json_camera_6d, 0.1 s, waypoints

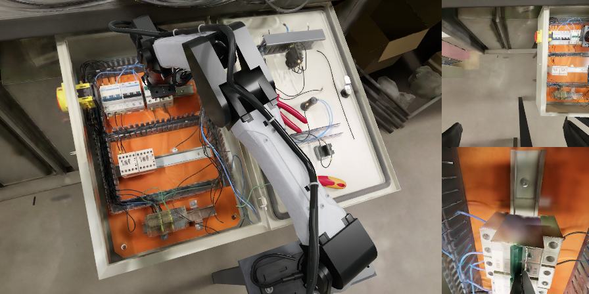R -171 -168 859, -20 10 97, 25 97 -5, 0. L -359 -45 217, -28 -7 96, 94 -20 26, 92. Camera 549, 15 -40 -91
{"right": {"position": [-0.171, -0.168, 0.859], "rotation": [0.946, -0.238, 0.219, 0.254, 0.966, -0.048], "gripper": 0.000}, "left": {"position": [-0.359, -0.045, 0.217], "rotation": [-0.173, -0.977, -0.124, 0.943, -0.200, 0.264], "gripper": 0.092}}

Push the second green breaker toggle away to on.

{"right": {"position": [-0.168, -0.170, 0.844], "rotation": [0.949, -0.230, 0.217, 0.245, 0.968, -0.048], "gripper": 0.000}, "left": {"position": [-0.359, -0.045, 0.217], "rotation": [-0.172, -0.977, -0.124, 0.944, -0.200, 0.264], "gripper": 0.092}}
